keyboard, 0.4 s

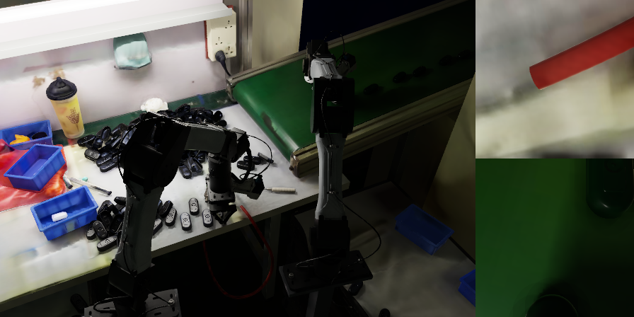R 323 810 1215, 59 69 43, 62 -4 -79, 29. L -50 920 837, -1 100 0, 15 0 -99, 83. Camera 935, 0 66 75, 100 0 0

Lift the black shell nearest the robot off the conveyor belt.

R> x8
